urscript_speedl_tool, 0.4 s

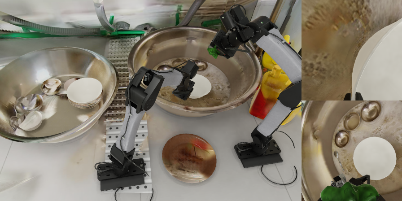R 281 591 814, -23 76 62, 81 49 -31, 53. L 188 869 810, 27 87 40, 51 -49 71, 6. Camera 944, 0 75 66, 100 0 0

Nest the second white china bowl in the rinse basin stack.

speedl(in_tool([-0.050, -0.041, 0.035, -0.07, -0.02, -0.14]), a=5) # right
rq_move(117) # right
speedl(in_tool([0.007, 0.048, -0.134, -0.40, 0.39, 0.07]), a=5) # left
rq_move(255) # left
